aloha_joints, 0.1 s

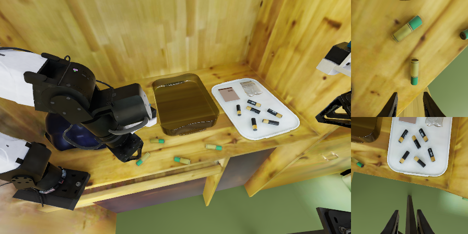R joints 38 54 52 -62 3 6, 180 -271 181, 40 24 -89, 52 -85 1, 26. L joints -69 81 47 -50 -4 -37, 99 177 63, 10 -8 -99, -53 -85 1, 37. Camera -77 -5 439, 64 17 -75, 17 -98 -7
[-1.202, 1.420, 0.829, -0.875, -0.069, -0.644, 0.39, 0.670, 0.941, 0.916, -1.074, 0.061, 0.099, 0.28]

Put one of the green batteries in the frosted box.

[-1.205, 1.429, 0.825, -0.866, -0.084, -0.641, 0.38, 0.709, 0.913, 0.949, -1.100, 0.094, 0.156, 0.28]
